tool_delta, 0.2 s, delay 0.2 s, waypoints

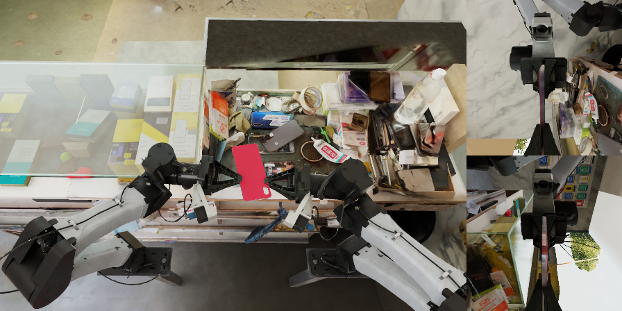R 91 631 268, -100 0 10, 0 -100 0, 4. L 15 631 275, 100 0 -10, 0 100 0, 4. Camera 887, 1 88 47, 100 -1 0

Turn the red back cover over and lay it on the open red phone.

R501499500499500499509 L500500500500499501496
